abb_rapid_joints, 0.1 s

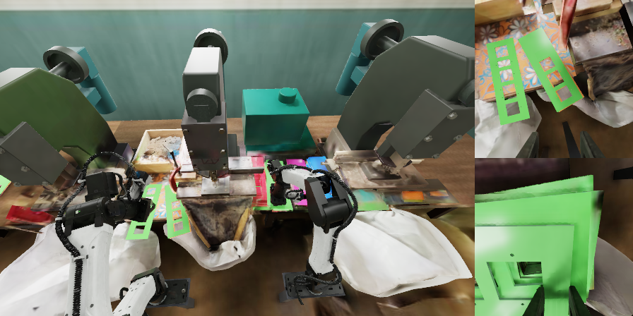R joints 12 113 71 -48 0 110, 338 -204 46, 0 0 -100, -99 13 0, 22. L joints 17 57 67 -71 17 27, 225 299 283, 53 -14 -84, -25 -97 0, 36. Camera -88 8 873, 66 -4 -75, -5 -100 0
T_ROB_R: MoveAbsJ [12.5,113.4,71.3,-48.0,-0.3,110.2], vmax, fine, tool0;
T_ROB_R: g_MoveTo 21.7;
T_ROB_L: MoveAbsJ [16.9,56.8,67.1,-71.2,16.7,27.3], vmax, fine, tool0;
T_ROB_L: g_MoveTo 36.1;

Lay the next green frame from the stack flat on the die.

T_ROB_R: MoveAbsJ [11.9,109.1,72.7,-53.1,0.3,107.6], vmax, fine, tool0;
T_ROB_R: g_MoveTo 0.0;
T_ROB_L: g_MoveTo 36.3;
